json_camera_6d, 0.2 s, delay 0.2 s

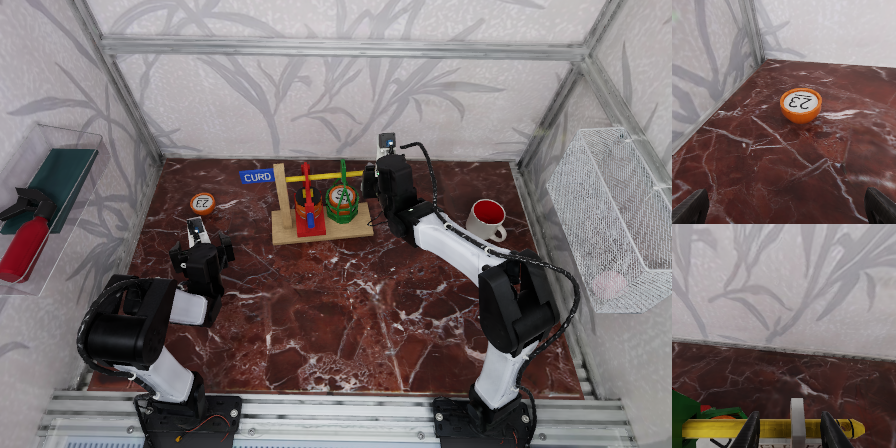R 100 -137 953, -12 -58 81, 99 -9 8, 39. L -339 42 999, -37 -55 75, 93 -23 30, 96. Camera 945, 1 -57 -82
{"right": {"position": [0.100, -0.137, 0.953], "rotation": [-0.024, -0.813, -0.582, 0.992, -0.089, 0.084], "gripper": 0.039}, "left": {"position": [-0.339, 0.042, 0.999], "rotation": [-0.006, -0.803, -0.596, 0.928, -0.227, 0.296], "gripper": 0.096}}

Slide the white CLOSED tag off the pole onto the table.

{"right": {"position": [0.099, -0.139, 0.968], "rotation": [-0.036, -0.814, -0.579, 0.992, -0.098, 0.077], "gripper": 0.040}, "left": {"position": [-0.339, 0.042, 0.999], "rotation": [-0.006, -0.803, -0.596, 0.928, -0.227, 0.296], "gripper": 0.096}}
